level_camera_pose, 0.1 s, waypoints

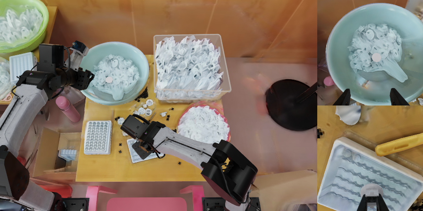R -33 890 219, -11 99 12, 75 0 66, 14. L -254 734 446, 27 77 57, 91 -1 -42, 54. Camera 927, 1 92 40, 100 -2 0
R492723305489599512575500566014 L437684362527577557591499458054

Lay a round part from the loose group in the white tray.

R491725305490599512575499567007 L436684362527577557591499459055
